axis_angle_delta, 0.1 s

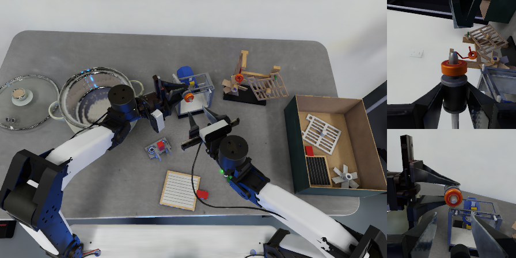R 351 -53 240, 88 44 -17, 44 -90 -1, 40. L 425 -17 237, 44 -90 -1, -14 -5 -99, 27. Camera 15 -4 852, 42 -6 -90, -1 -100 6

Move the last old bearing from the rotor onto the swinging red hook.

right position: 0.7 0.4 0.4; rotation: 0.29 -0.92 0.28 0.8; gripper: 4.0
left position: 0.0 0.0 0.0; gripper: 0.0
